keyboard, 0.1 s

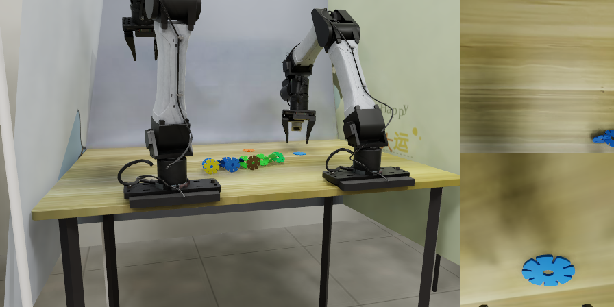R 212 217 1235, -7 95 -29, 99 3 -13, 58. L -221 -36 1062, -8 91 41, 97 -2 23, 50. Camera 262, 0 21 98, 100 0 0

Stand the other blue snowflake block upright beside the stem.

-
